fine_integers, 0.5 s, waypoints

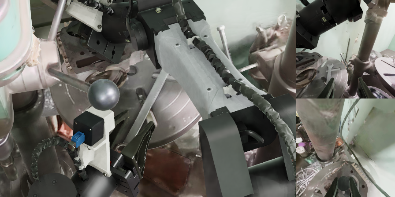R 474 14 628, 42 69 -59, 91 -33 26, 19. L 310 -74 614, 83 -55 3, -55 -82 17, 39. Camera -115 -89 1386, 52 0 -86, -2 -100 -1
47382,1414,62830,-19915,-15889,-12225,1871,31000,-7374,61378,18382,-3828,18074,3949

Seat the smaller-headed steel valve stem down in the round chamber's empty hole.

49039,2357,63535,-19991,-16451,-13002,0,30996,-7372,61367,18390,-3835,18061,4018
